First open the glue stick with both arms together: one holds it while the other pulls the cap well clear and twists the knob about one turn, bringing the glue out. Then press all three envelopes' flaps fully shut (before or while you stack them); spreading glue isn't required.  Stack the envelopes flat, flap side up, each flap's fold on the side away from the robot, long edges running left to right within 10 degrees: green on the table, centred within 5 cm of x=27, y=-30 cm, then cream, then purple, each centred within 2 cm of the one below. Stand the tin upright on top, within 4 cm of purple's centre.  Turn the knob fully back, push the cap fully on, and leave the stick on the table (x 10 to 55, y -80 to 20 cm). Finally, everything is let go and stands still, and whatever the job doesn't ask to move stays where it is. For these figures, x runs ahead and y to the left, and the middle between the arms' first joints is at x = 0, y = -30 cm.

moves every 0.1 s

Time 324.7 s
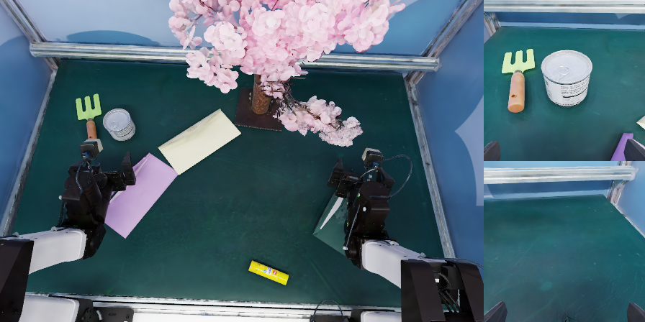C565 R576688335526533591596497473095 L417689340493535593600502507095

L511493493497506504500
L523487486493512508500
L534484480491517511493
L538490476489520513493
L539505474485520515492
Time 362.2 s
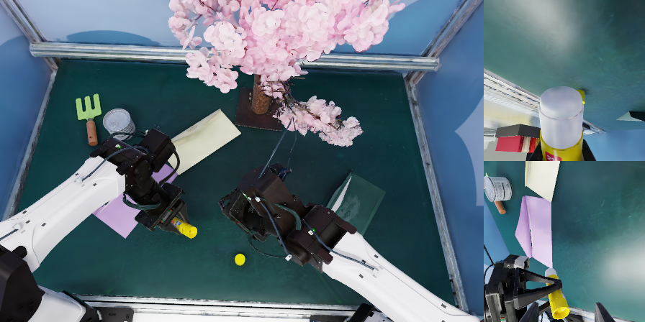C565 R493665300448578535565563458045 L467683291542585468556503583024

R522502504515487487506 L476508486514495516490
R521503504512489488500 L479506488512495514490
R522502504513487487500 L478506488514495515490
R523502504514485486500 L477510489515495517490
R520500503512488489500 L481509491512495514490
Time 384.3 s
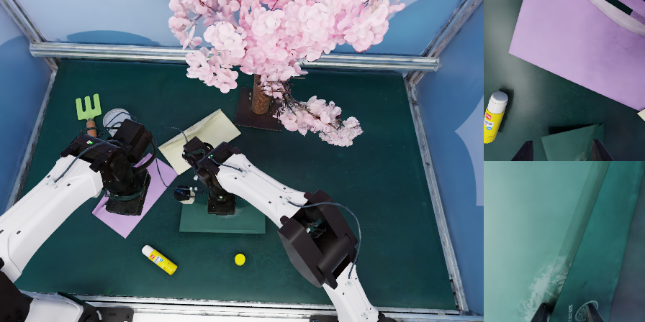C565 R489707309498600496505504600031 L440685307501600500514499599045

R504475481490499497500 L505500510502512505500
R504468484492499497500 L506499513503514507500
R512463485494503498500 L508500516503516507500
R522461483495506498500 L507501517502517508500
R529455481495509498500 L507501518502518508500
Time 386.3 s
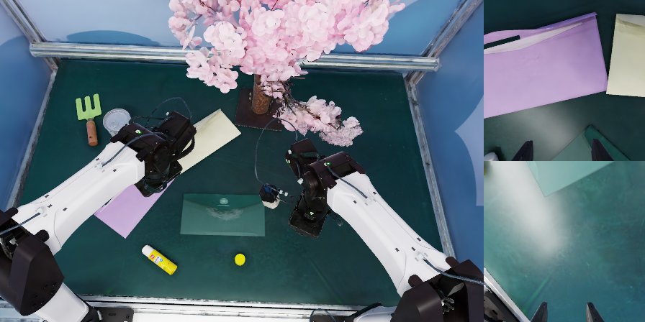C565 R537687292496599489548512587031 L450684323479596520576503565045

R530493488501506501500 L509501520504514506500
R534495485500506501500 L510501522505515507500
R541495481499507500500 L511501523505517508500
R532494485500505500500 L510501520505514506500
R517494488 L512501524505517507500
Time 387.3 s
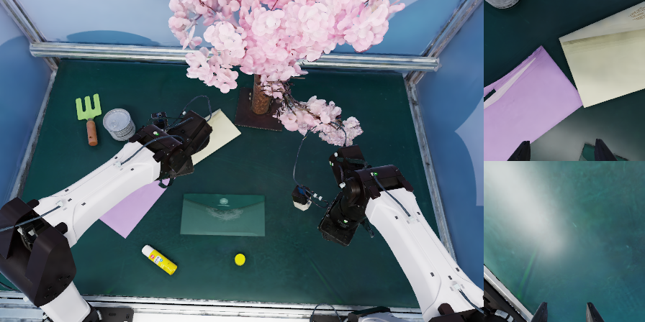C565 R551687289493599492557510581031 L456685333475590536595516526049

R502496490 L517499534508528512500
R502496490 L518499534508528512500
R502496490 L518501533507528512500
R502496490 L518503532507528512500
R502496490 L518504531507528512500
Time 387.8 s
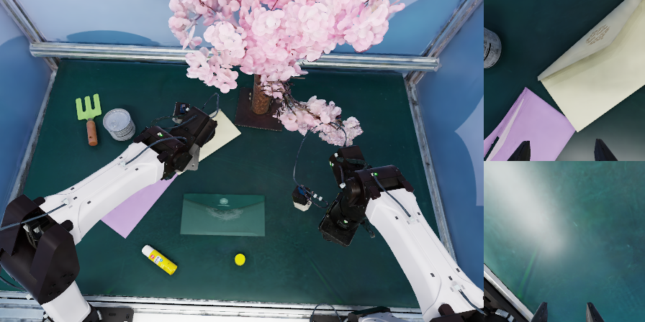C565 R551686288493599492557511581031 L461684341479584549596526495049

R502497491 L518504531507528513500
R502498494 L518504532507528513500
R501499496 L519504533507528512500
R500500498 L518506532507528512500
L519507531508528511500
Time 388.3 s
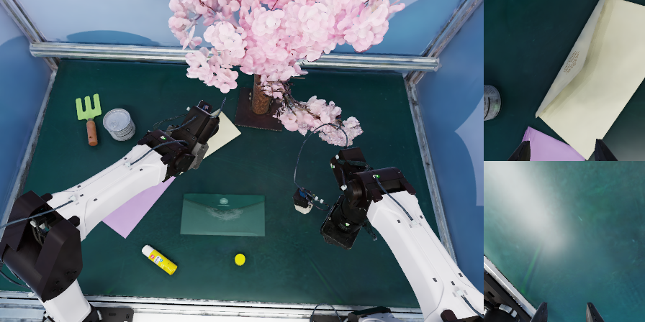C565 R551686286494599491557511581031 L466685348486579560585541466049

L518510530507528511500
L519512530507528510500
L520513529507527508500
L519512527507524507500
L519510524507521505500
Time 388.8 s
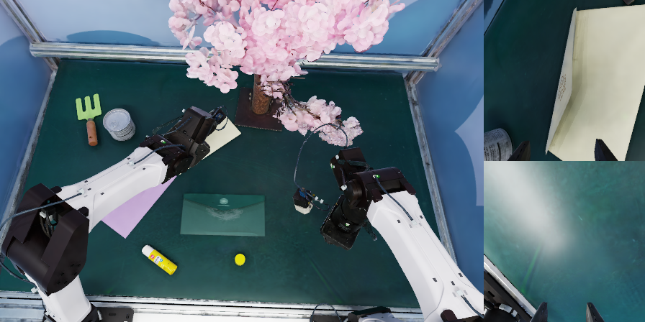C565 R551686286494599491557511581031 L468689354495575565565553445049

L517506520506516502500
L515505517505513501500
L514505517505512501500
L514507517505513501500
L514510516504513502500
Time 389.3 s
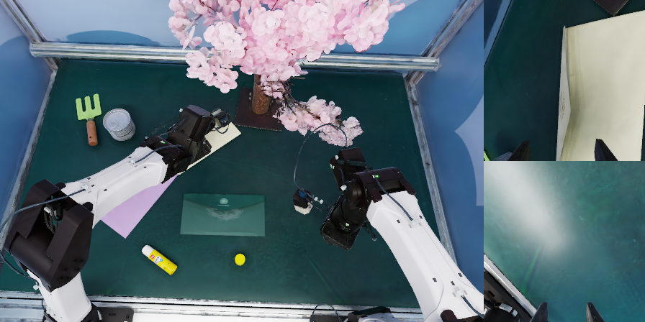C565 R551686286494599490557511581031 L471690357501573568553557437049

L513510515504513502500
L512507513504509500500
L511504511504506499500
L510503510504504498500
L509503510503503497500
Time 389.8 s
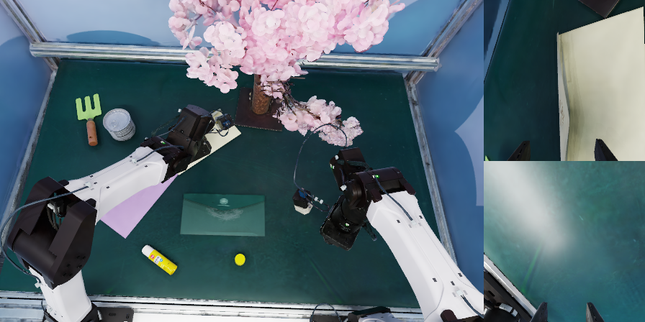C565 R551686286494599490557511581031 L472692358504573569546560434049

L509504509503502497500
L509504508503502497500
L508504509503502497500
L508504508503502497500
L508504508503502497500
L508504508502502497500
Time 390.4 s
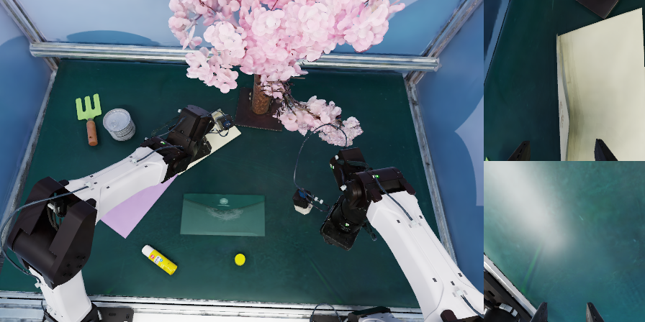C565 R551686286494599490557511581031 L472692358504573569545560434049

L508504509503501497500
L508504509503501497500
L508503509503501497500
L508504509503501497500
L508503509503501497500
L508503509503501497500
L508504509503501497500
L508504509503501497500
L508503509503501497500
L508503509503501497500
L508503509503501497500
L508503509503501497500
L508503509503501497500
L507502508502501497500
L506499506502501497500
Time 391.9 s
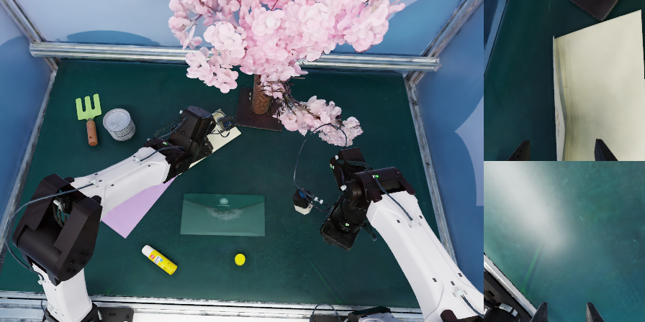C565 R551686286494599490557511581031 L473694359505572569546559434049

L505496505502501497500
L504494504502501498500
L502495504
L502496503
L502496503
L496505513
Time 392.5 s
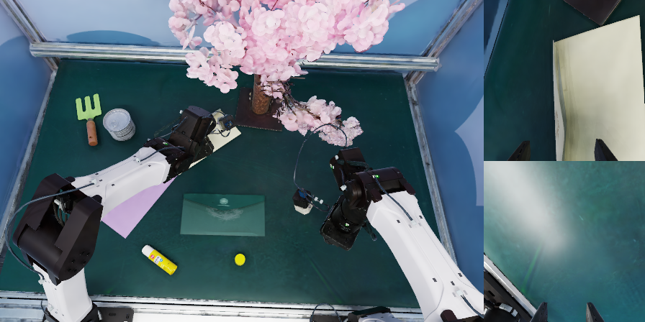C565 R551686286494599490557511581031 L473694360507572569546559434049

L491515523
L491514522
L492514521
L496510520503501498500
L499505518504501498500
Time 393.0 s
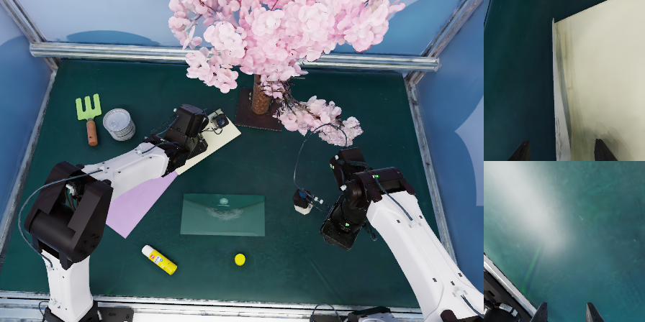C565 R551686286494599490557511581031 L468703366505573568546559434049

L501503515504501498500
L502497511504501498460
L502497508502501499460
L502497506502501499470
L503495505502501499490
